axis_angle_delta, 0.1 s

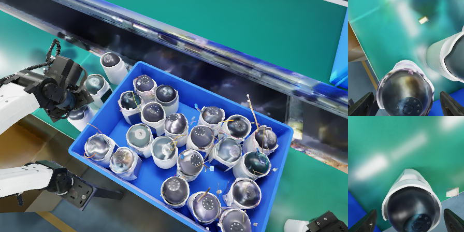R 245 -453 132, 21 -12 -97, -50 -86 0, 91. L 234 405 133, 17 37 -91, 90 -44 -2, 92. Camera 117 -60 735, 37 20 -90, 48 -88 0

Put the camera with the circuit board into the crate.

right position: 0.0 -0.1 -0.4; rotation: -0.36 -0.93 0.02 0.9; gripper: 9.1
left position: 0.1 0.1 -0.8; rotation: -0.67 -0.67 0.32 0.3; gripper: 9.2
